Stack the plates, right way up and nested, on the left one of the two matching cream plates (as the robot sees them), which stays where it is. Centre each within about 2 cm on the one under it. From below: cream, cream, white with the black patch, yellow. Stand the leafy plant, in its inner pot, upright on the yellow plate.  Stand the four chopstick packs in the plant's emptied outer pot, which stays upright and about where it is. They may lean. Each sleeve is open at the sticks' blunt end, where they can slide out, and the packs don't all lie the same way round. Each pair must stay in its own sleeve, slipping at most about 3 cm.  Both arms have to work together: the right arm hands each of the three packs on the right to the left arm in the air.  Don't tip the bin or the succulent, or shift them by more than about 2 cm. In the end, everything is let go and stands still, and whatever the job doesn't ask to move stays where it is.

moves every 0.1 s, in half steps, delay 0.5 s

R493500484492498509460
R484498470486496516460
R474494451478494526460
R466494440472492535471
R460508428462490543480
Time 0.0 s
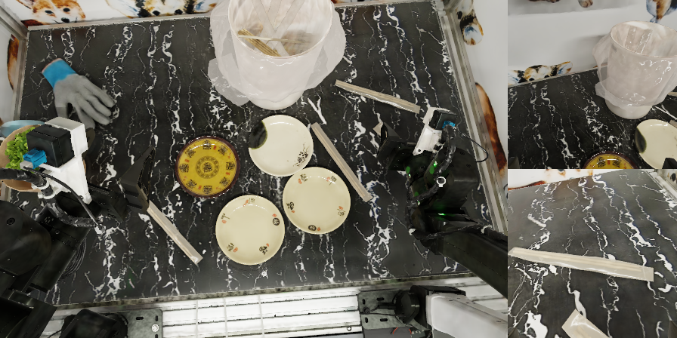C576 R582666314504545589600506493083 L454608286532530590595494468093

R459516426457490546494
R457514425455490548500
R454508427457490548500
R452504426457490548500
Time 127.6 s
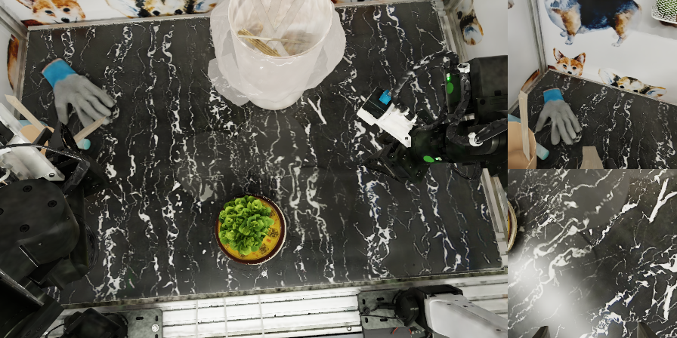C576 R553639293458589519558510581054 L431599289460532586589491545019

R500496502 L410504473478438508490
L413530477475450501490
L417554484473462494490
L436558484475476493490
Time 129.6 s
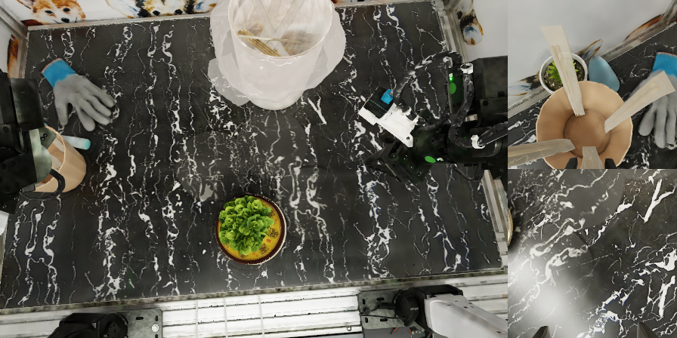C576 R553639293459589520558508581054 L398628294435566537549500587019

L502532492492500500490
L502536490492500500490
L500534490492500500490
L500528490492500500490
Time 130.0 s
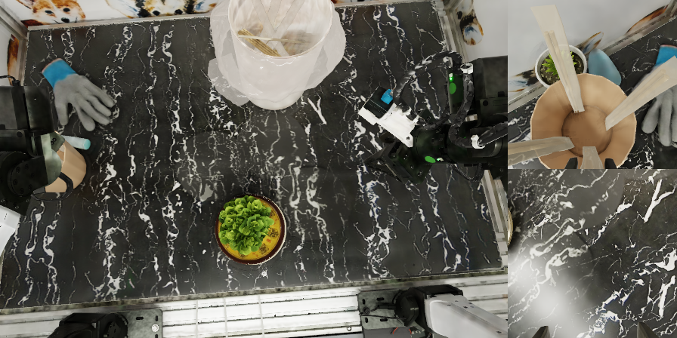C576 R553639293459589520558508581054 L398633294435566537549500587019

L500520492494500501490
L500518492494500501490
L500518490492500500490
L501518488492500500490
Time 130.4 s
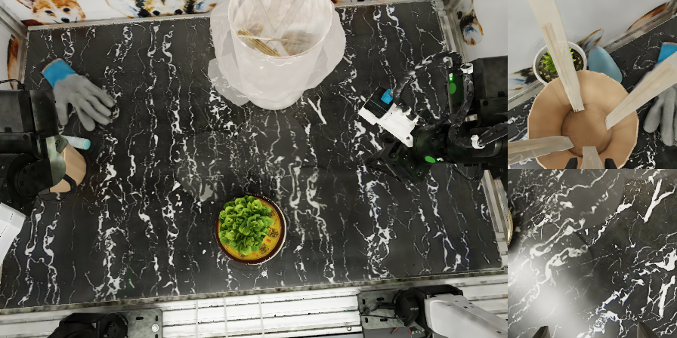C576 R553639293459589520558508581054 L398636294435567536549501587019

L501516488492500500490
L501516488492500500490
L501516488492500500490
L501516488492500500490
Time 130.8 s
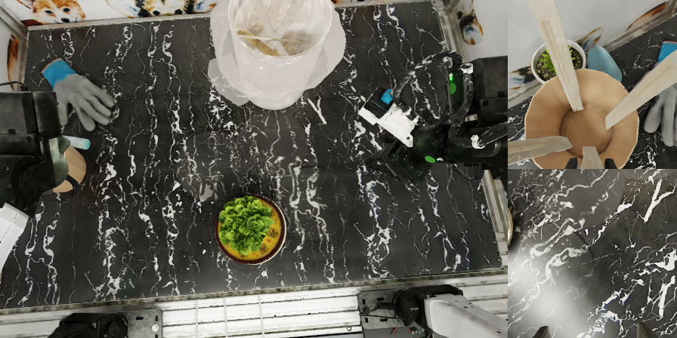C576 R553639293459589520558508581054 L398636294435566537549500587019

L501516488492500500490
L500514490492500500490
L500510492494500501490
L499508494
L499508494
L499506494
L499506494
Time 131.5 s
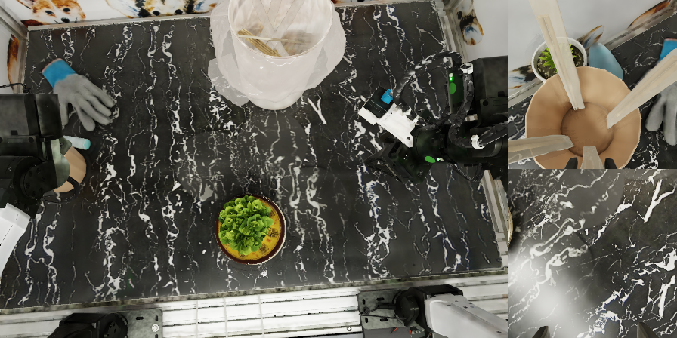C576 R553639293459589520558508581054 L398637293435567536549501587019

L499506494
L499506494
L499506494
L499506494
L499504494
L499502496
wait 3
L498500500498500500529
L500500500498500500529
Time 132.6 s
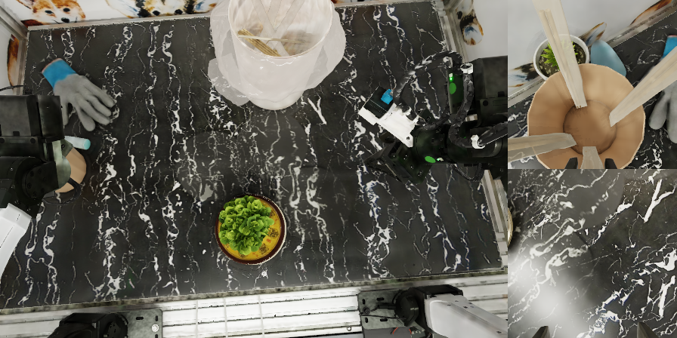C576 R553639293459589520558508581054 L398638293435567535549503587019

L500500500500500500523
hold
hold
hold
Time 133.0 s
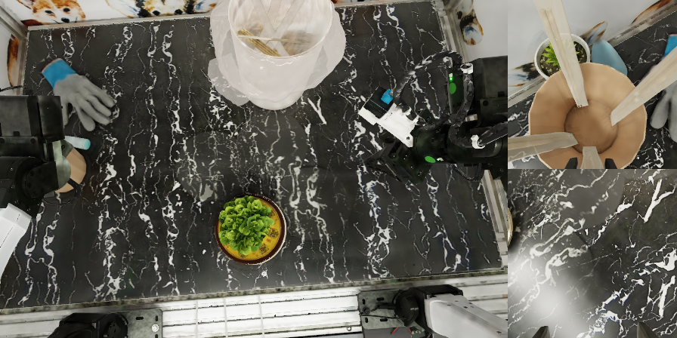C576 R553639293459589520558508581054 L398638292435567534549503587023

hold
hold
L506484499
L513470495
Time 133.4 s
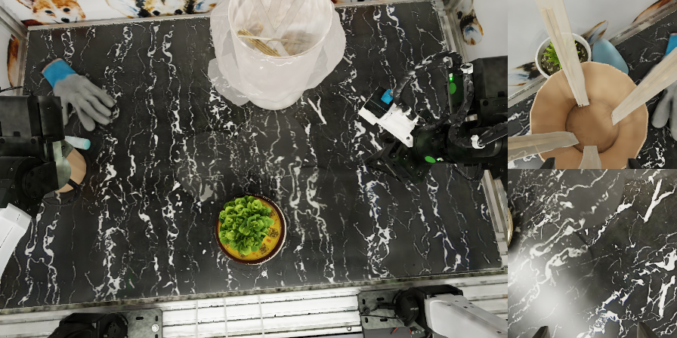C576 R553639293459589520558508581054 L398638292435568534550504587046

L525444489
L532418484
L531402480
L527400471499494504500
L517406467497492505500
L511414468495492505500
L502440472491494506500
L499456475491494506500
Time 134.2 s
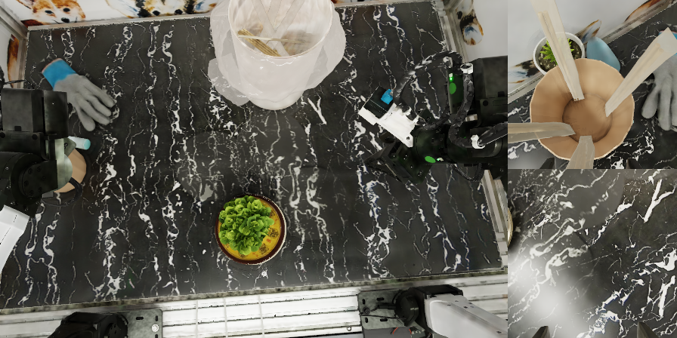C576 R553639293459589520558508581054 L404629292437568537552501586046

L494474480491496506500
L495484487494496507500
L492490490497496505500
L493490494499496506500
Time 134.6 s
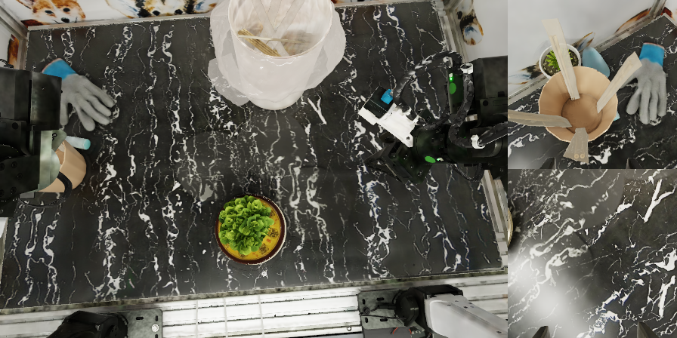C576 R553639293459589520558508581054 L408615290437568538551499586046

L493490496
L494488499
L494488499
L494488499
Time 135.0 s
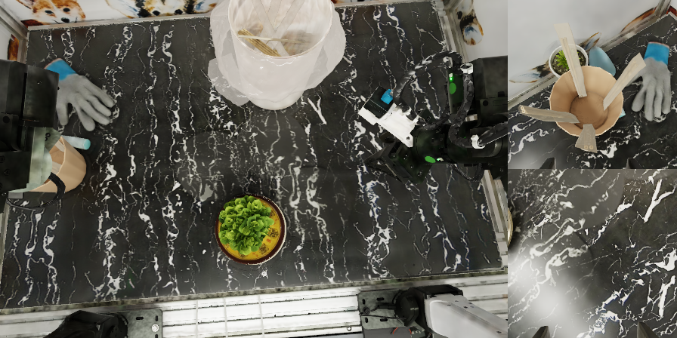C576 R553639293459589520558508581054 L408613288436569535550503587046

L494488499
L494486501
L494486501
L494486501
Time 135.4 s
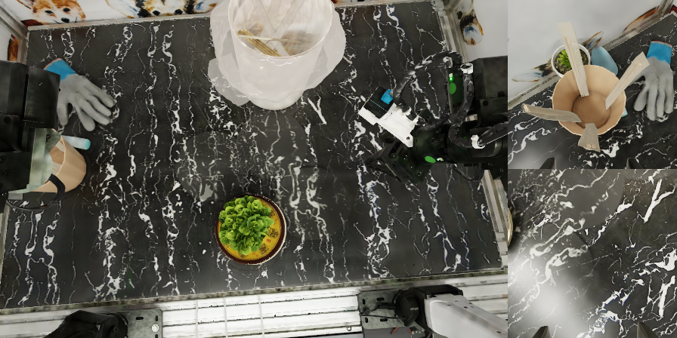C576 R553639293459589520558508581054 L408613288436569534550503587046

L494486501
L494486501
L494488499
L496494499
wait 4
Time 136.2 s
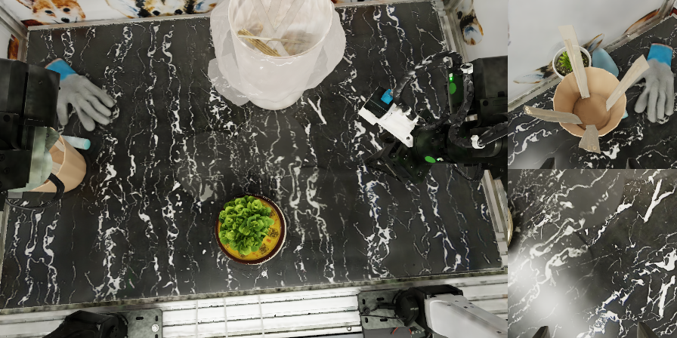C576 R553639293459589520558508581054 L408612288435568534549503587046

hold
hold
hold
hold
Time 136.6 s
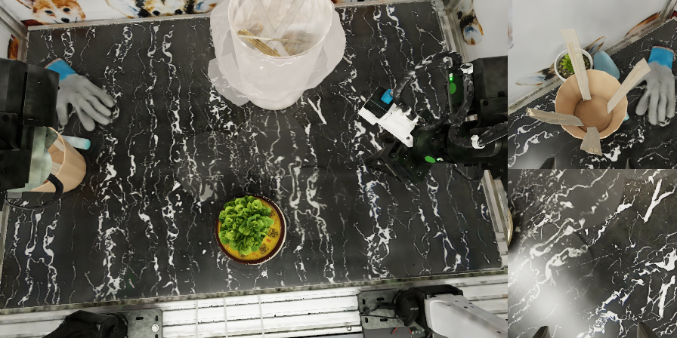C576 R553639293459589520558508581054 L408612288434567534549504587046

hold
hold
hold
hold
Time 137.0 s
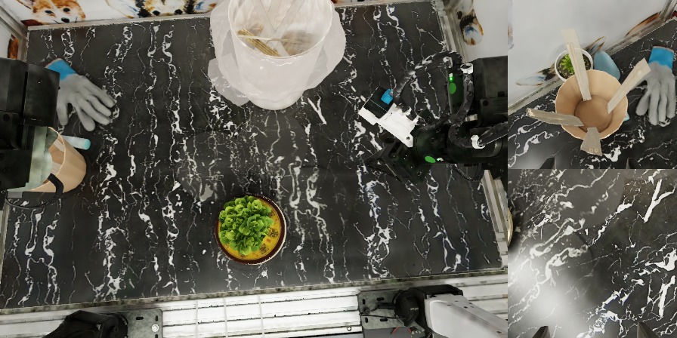C576 R553639293459589520558508581054 L408612288434567534549504587046

hold
hold
hold
hold
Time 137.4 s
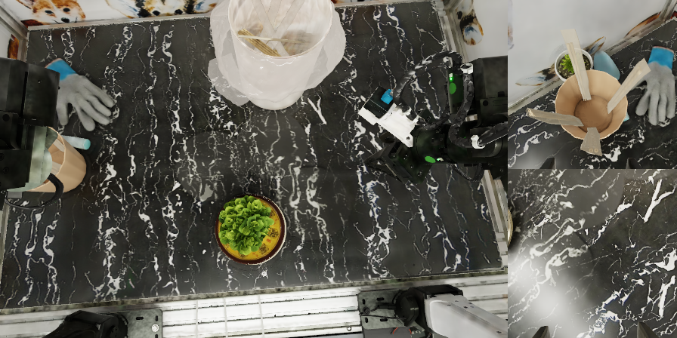C576 R553639293459589520558508581054 L408612288434567534549504587046

done
